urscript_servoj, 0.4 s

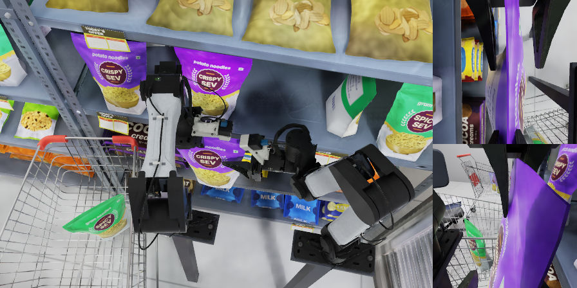R joints 41 89 15 63 -50 -12, 158 103 143, -2 99 -11, 100 3 8, 45. L joints 12 65 60 -86 23 102, 164 174 176, 7 -38 -92, -100 -3 -6, 14. Camera -294 43 1095, 45 9 -89, 20 -98 0
servoj([0.7205, 1.5491, 0.2688, 1.1080, -0.8687, -0.2093]) # right
rq_move(131) # right
servoj([0.2147, 1.1283, 1.0403, -1.4973, 0.3955, 1.7744]) # left
rq_move(216) # left

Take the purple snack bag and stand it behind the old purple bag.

servoj([0.7227, 1.5555, 0.2721, 1.1161, -0.8623, -0.2087]) # right
rq_move(255) # right
servoj([0.2147, 1.1283, 1.0404, -1.5001, 0.3948, 1.7720]) # left
rq_move(254) # left
